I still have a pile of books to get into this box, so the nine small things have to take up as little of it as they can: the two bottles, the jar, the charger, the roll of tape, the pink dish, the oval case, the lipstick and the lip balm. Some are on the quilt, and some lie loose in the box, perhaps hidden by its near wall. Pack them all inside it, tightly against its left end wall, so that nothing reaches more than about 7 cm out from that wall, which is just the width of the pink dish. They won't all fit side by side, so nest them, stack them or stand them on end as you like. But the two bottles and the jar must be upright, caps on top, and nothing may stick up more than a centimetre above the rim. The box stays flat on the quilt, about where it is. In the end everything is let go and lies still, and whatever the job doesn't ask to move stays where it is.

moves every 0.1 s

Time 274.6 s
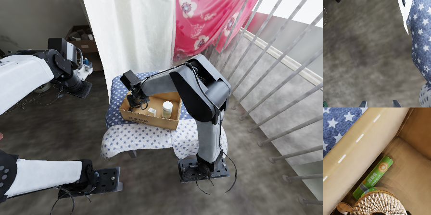C554 R472637352476586545589501545049 L415604335468586540591540486027

R507493494
R506493495
R506493495
R506492495
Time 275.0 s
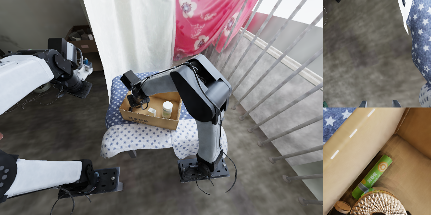C554 R473637351478587544589500545049 L415604335468586540591540486027

R504492495
R499489498
R496487503503499503490
R494487505504499503490
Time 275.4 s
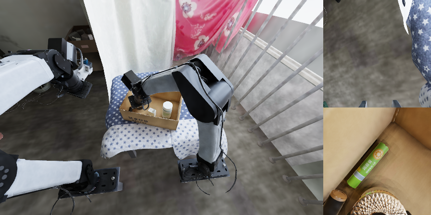C554 R475636349480589542589499545049 L415604335468586540591540486027

R495491505503499502490
R495496504
R496498504
R496498504
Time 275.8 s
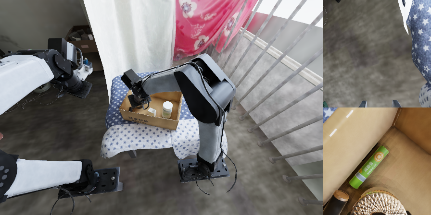C554 R475635349479588542589499546049 L415604335468586540591540486027

R496498503
R497499502
R498499502
hold
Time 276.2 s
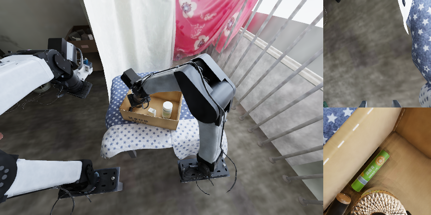C554 R474635350478587543589500546049 L415604335468586540591540486027

hold
R501503499
R501503499
R501503499
R501503500
R501503500
R501503500
R501503499
R501503499
R501509500
R501515500
R501517499
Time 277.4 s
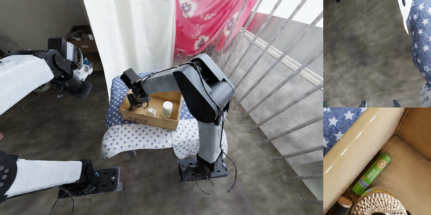C554 R473635351477587544589500546049 L416604335468586540591540486027

R500516498
R500515497
R499510498499501499490
R498507499500502500490
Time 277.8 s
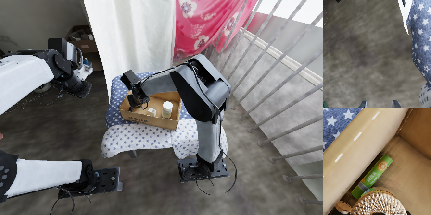C554 R472637352477587544589500546049 L416604335468586540591540486027

R498506499
R496505499
R495503500
R496502499
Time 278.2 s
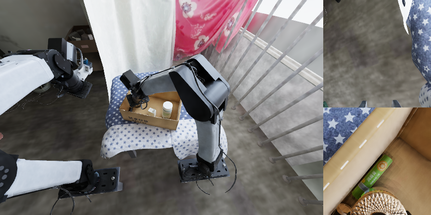C554 R471637352477586545589500546049 L416604335468586540591540486027

R498501498498501499490
R500502496
R500502496
R501503496
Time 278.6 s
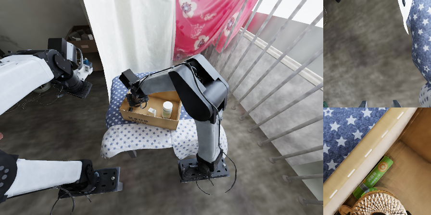C554 R471636353477586545589500546049 L416604335468586540591540486027

R501503496
R501503496
R500503497
R500502498
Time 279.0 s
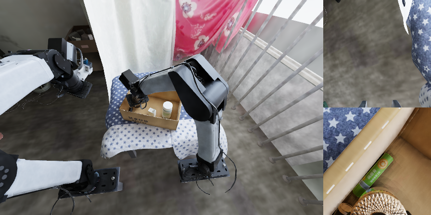C554 R471637352478587544589500545049 L416604335468586540591540486027

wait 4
R503500500
R506500499
R508501498500499500490
R509501498
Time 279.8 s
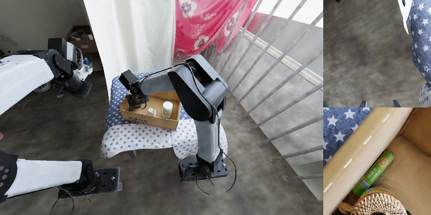C554 R472637351478587543589500545049 L416604335468586540591540486027

R505502498
R500501499
R498500500
hold
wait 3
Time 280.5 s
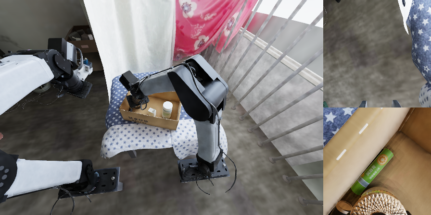C554 R472638351478588543589500545049 L416604335468586540591540486027

hold
hold
R501501499
R502502498
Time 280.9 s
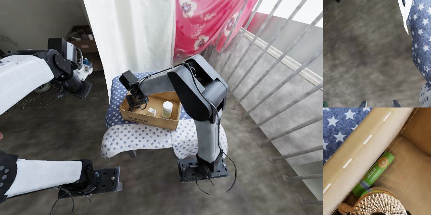C554 R471637351477587544589500545049 L416604335468586540591540486027

R502502498
R502502497
R501501498
hold
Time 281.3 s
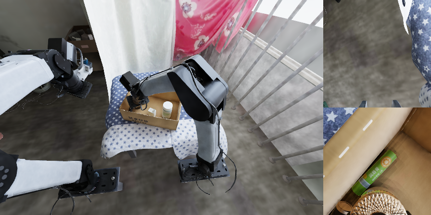C554 R472638351478587543589500546049 L416604335468586540591540486027

hold
hold
R500498500500501500515
R500498500501501500515
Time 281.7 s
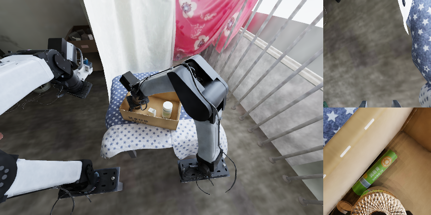C554 R472638351477587543589500546051 L416604335468586540591540486027

R500498500501501500511
hold
R502499501
R502499500
R502499500
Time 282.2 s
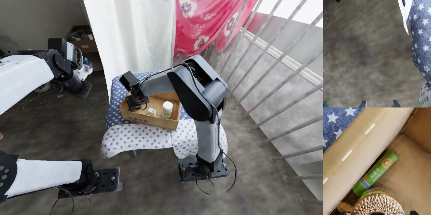C554 R472638351477587544589500546062 L416604335468586540591540486027

hold
R499493502500501501500
R496487504501500502500
R499476502
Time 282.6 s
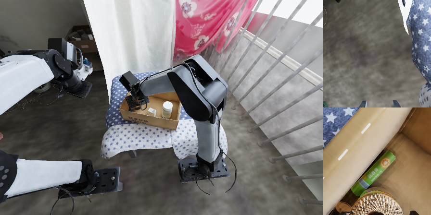C554 R472638351478587544589500546062 L416604335468586540591540486027

R502466501
R507448500
R512437500
R523436509498497500500
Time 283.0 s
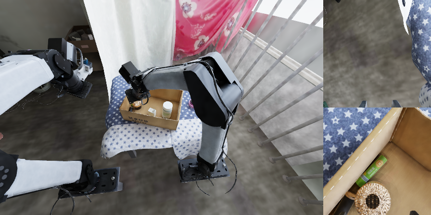C554 R473626351476586546589501545062 L416604335468586540591540486027

R530441516495494497500
R533464524493492495500
R530484524491490494500
R526499522490489493500
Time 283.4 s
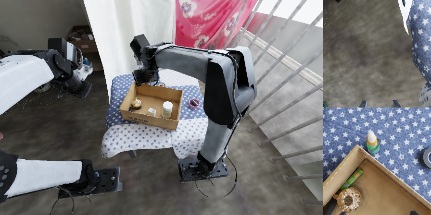C554 R485606363476585546589500546062 L416604335468586540591540486027

R514508512490489494500
R511514515490489495500
R512515520491489496500
R513513530492489497500
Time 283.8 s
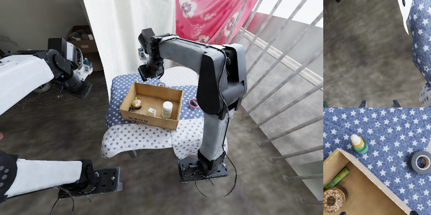C554 R490607371478589540586499551062 L416604335468586540591540486027

R512512524493492498500
R512515522494492498500
R511517522494491499500
R513518530494491499500
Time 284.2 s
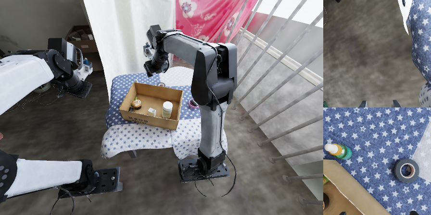C554 R495608381478590538584498554062 L416604335468586540591540486027

R510518524494492499500
R513526520494494499500
R512532515494494500500
R512536519495494501500
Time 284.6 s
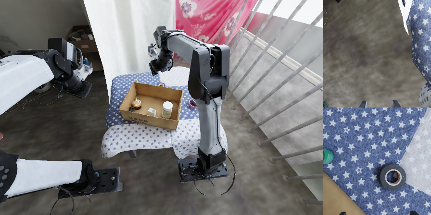C554 R501614388479591535583498556062 L416604335468586540591540486027

R509532518496495501500
R507531516497496502500
R503527511499496502500
R500525509499496503500
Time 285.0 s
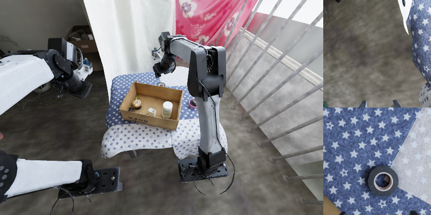C554 R506620392480592534583497556062 L416604335468586540591540486027

R501529506498496502500
R502530504497497502500
R501530502496497501500
R500529501496497501500
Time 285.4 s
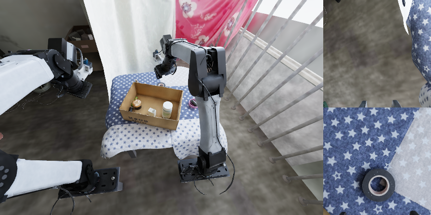C554 R507623394480592535582497557062 L416604335468586540591540486027

R499527501496497502500
R500527501496497502500
R501527501495497502500
R501526500495497501500
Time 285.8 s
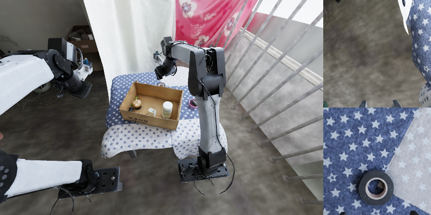C554 R508626395479591535582497557062 L416604335468586540591540486027

R499524499495497501500
R498521498496497502500
R497518498496497502500
R498518497496497502500
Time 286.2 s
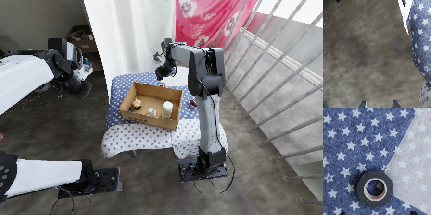C554 R508627395480592535582497557062 L416604335468586540591540486027

R498517497496497502500
R498517497496498502500
R498516497496498501500
R498512497496499501500
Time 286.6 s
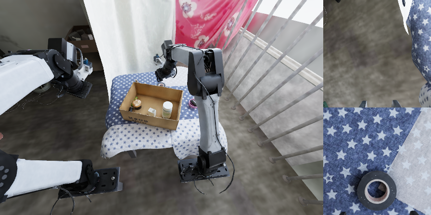C554 R508631395478592532581499558062 L416604335468586540591540486027

R499506498
hold
R500496500
R500496500
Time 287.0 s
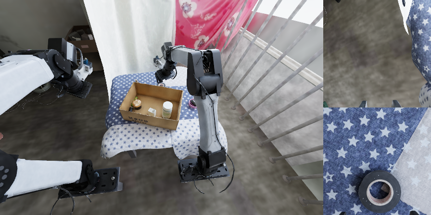C554 R507633394477593530581501559062 L416604335468586540591540486027

R500496501
R500496501
R500495502
R499496502
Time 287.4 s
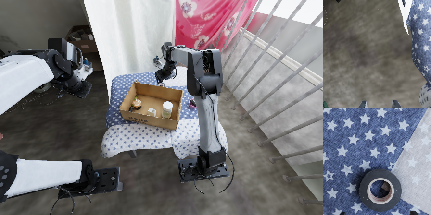C554 R508633394477593529581501559062 L416604335468586540591540486027

R499496502
R500497502
hold
hold
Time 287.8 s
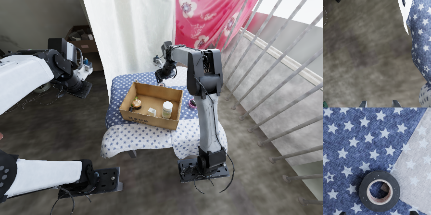C554 R507632395477593530581501559062 L416604335468586540591540486027

hold
hold
R501511501500500499515
R501519502500500499515
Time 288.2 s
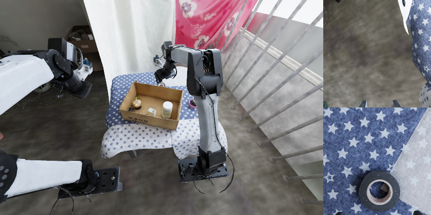C554 R507632395477593530581501559069 L416604335468586540591540486027

R501526503500500499508
R502527501
R502529499
R502526499
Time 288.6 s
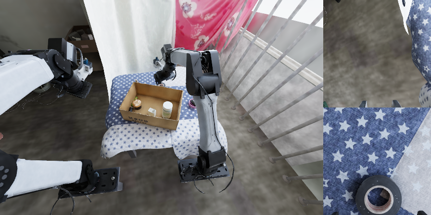C554 R507636396477592531581501559077 L416604335468586540591540486027

R502524500
R502524500
R502524500
R502524499
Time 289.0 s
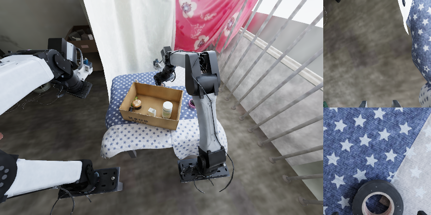C554 R507639396477592532581500559077 L416604335468586540591540486027

R502523498
R502522498
R503519497
R502516497
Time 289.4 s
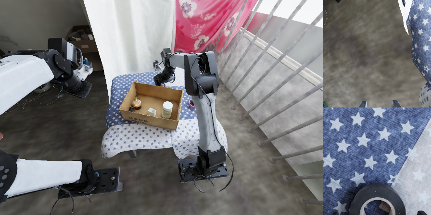C554 R507641397477592532581500559077 L416604335468586540591540486027

R503514496
R503514497
R503514496
R503514496
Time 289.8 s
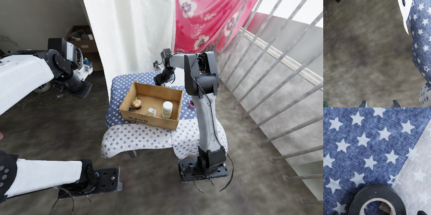C554 R507642397477592532581500559077 L416604335468586540591540486027

R503513496
R502508498
R501503500
hold
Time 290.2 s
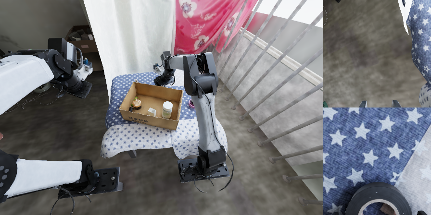C554 R507645396478593530581500559077 L416604335468586540591540486027

R500498501
hold
hold
R500499500501500500469
R500498500501500501469
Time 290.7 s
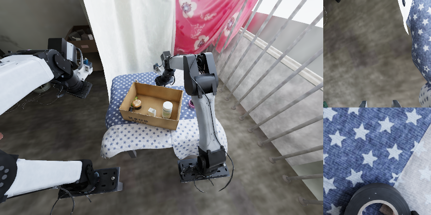C554 R507645396478593530581500559061 L416604335468586540591540486027

R500498500500500501484
R500498499500500500488
R500498499500500500488
R500498499500500500488
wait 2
R498492501501500501490
R495485503502501501490
R494474501
R493464499
R492446495503501500490
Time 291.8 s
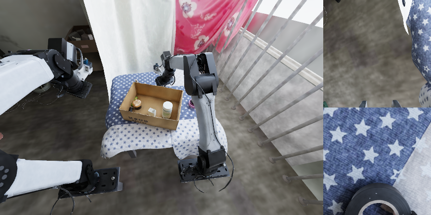C554 R508645395479593528581501559059 L416604335468586540591540486027

R491427495505502500490
R486412492506502501490
R485427495506501501490
R485431487504501501490
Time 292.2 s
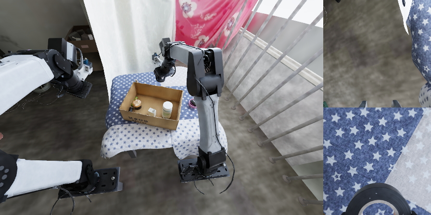C554 R506627394479592532581498559059 L416604335468586540591540486027

R482443474501500500490
R477444463499499500490
R471450458501497501490
R469457458502496502490
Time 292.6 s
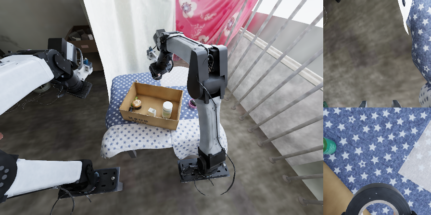C554 R500615385479593530579498561059 L416604335468586540591540486027

R472468460502497502490
R473484461500497501490
R473494463500496501490
R472497464501496501490
